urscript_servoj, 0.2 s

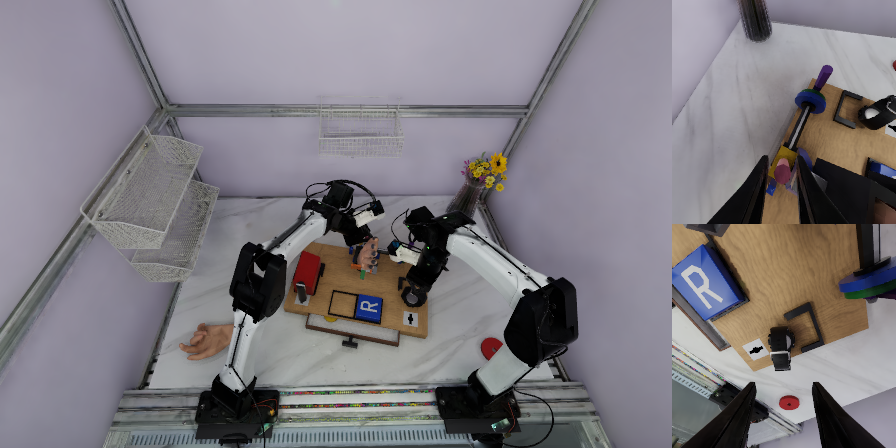R joints 23 95 83 -77 0 -28, 275 -184 145, -1 0 -100, 78 -63 -1, 55. L joints -30 126 110 -38 31 36, 440 -50 149, 18 -70 -69, -97 -24 -1, 29. Camera -119 71 883, 63 -2 -77, -2 -100 1
servoj([0.4035, 1.6595, 1.4470, -1.3431, -0.0056, -0.4940]) # right
rq_move(108) # right
servoj([-0.5162, 2.2028, 1.9254, -0.6575, 0.5388, 0.6329]) # left
rq_move(177) # left

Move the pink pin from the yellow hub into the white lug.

rq_move(110) # right
servoj([-0.5159, 2.2024, 1.9201, -0.6564, 0.5393, 0.6325]) # left
rq_move(189) # left
